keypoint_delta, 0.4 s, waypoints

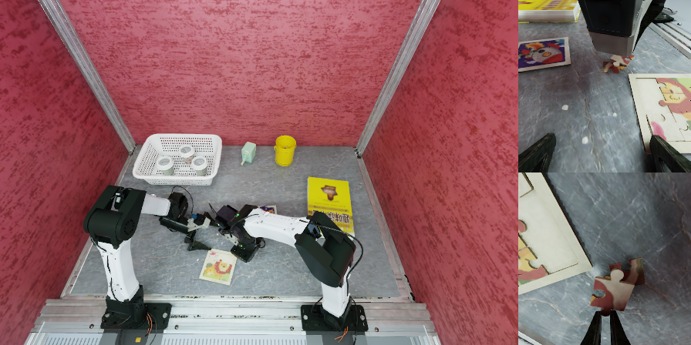R -30 832 305, 1 100 -2, 55 1 84, 8. L -168 851 378, 89 40 -20, -22 0 -98, 93. Camera 866, 1 78 63, 100 -1 0

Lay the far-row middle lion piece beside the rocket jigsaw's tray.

R543509506497501512500500491 L499506500493513496497509504
